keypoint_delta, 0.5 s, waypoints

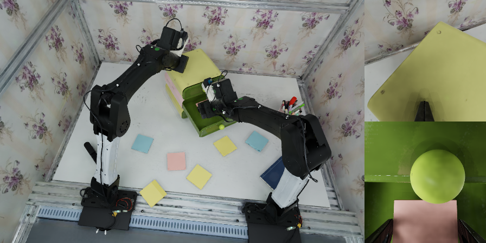R 122 747 584, -30 74 60, 89 0 45, 76. L 4 635 724, 33 68 66, 89 1 -45, 0. Camera 875, 1 83 56, 100 -2 0

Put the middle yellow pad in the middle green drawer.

R500510502488503490513504502 L499510499502507490494507495
